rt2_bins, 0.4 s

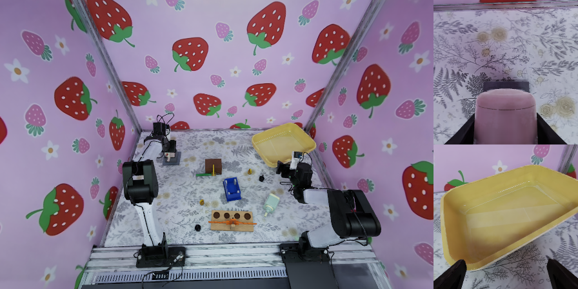R 398 -321 105, 92 -7 -39, -11 -99 -8, 90. L 526 330 106, 54 0 -84, -4 -100 -2, 55. Camera -128 76 911, 64 -2 -77, -3 -100 0

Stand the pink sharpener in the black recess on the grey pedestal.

0 128 128 128 128 128 128 0 128 128 128 127 127 128 34
